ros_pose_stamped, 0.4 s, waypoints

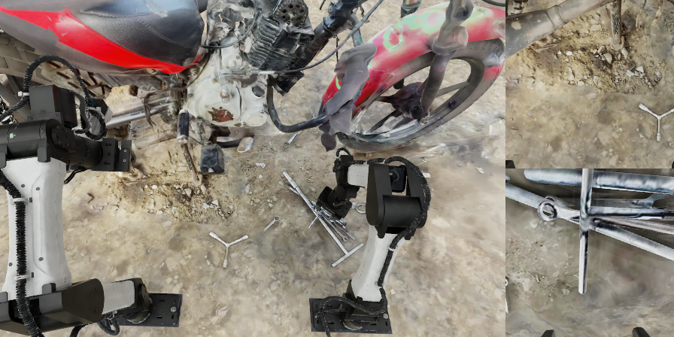R 325 -263 121, -5 17 -98, -57 -82 -11, 45. L 282 320 490, 48 -2 -88, -1 -100 2, 94. Camera -84 -5 1048, 53 0 -85, 3 -100 2
right_pose: {position: {x: 0.3253, y: -0.2629, z: 0.1205}, orientation: {x: -0.951, y: 0.294, z: 0.051, w: 0.075}}
right_gripper: {position: 0.0451}
left_pose: {position: {x: 0.2822, y: 0.3205, z: 0.4904}, orientation: {x: 0.969, y: -0.004, z: 0.246, w: 0.011}}
left_gripper: {position: 0.0940}

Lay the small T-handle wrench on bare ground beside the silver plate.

right_pose: {position: {x: 0.3403, y: -0.2522, z: 0.0634}, orientation: {x: -0.941, y: 0.320, z: 0.072, w: 0.081}}
right_gripper: {position: 0.0441}
